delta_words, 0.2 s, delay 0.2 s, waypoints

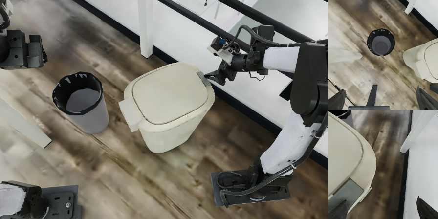R 194 660 512, -65 64 41, 42 -15 89, 92. L -296 406 320, -3 88 47, 100 -1 10, 92. Camera 1080, 3 89 45, 100 -3 0

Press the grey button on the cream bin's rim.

R left 24 up 36 near 10 tipnear 3 ccw 5 tipright 4
